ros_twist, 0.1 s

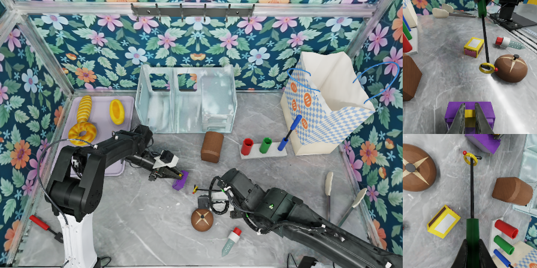R 230 -101 142, 49 19 -85, 86 7 51, 14. L 312 64 73, -30 -88 -37, -95 32 1, 13. Camera -5 -2 853, 53 -1 -85, 0 -100 1

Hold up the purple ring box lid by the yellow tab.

right_twist: {linear: {x: 0.011, y: 0.030, z: -0.025}, angular: {x: -0.03, y: 0.01, z: -0.02}}
right_gripper: {position: 0.000}
left_twist: {linear: {x: 0.002, y: 0.008, z: -0.002}, angular: {x: 0.03, y: -0.03, z: 0.05}}
left_gripper: {position: 0.000}
